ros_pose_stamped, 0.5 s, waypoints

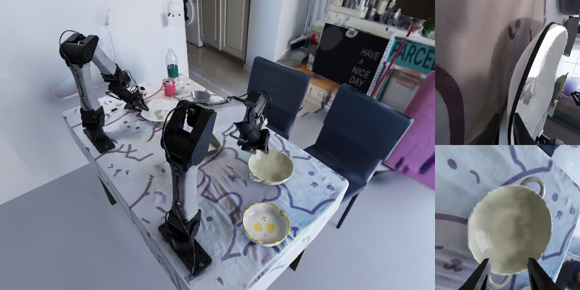R 392 -271 125, 44 -16 -89, 39 -86 35, 44. L 260 369 28, 47 -63 -62, 38 -50 78, 17. Camera -189 -709 791, 48 57 -67, 76 -65 0
right_pose: {position: {x: 0.3924, y: -0.2705, z: 0.1253}, orientation: {x: 0.943, y: 0.232, z: 0.198, w: 0.134}}
right_gripper: {position: 0.0443}
left_pose: {position: {x: 0.2604, y: 0.3687, z: 0.0276}, orientation: {x: 0.855, y: 0.286, z: 0.136, w: 0.411}}
left_gripper: {position: 0.0171}

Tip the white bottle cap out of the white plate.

right_pose: {position: {x: 0.3925, y: -0.2704, z: 0.1253}, orientation: {x: 0.943, y: 0.233, z: 0.198, w: 0.134}}
right_gripper: {position: 0.0435}
left_pose: {position: {x: 0.2540, y: 0.3700, z: 0.0340}, orientation: {x: 0.854, y: 0.285, z: 0.127, w: 0.415}}
left_gripper: {position: 0.0436}
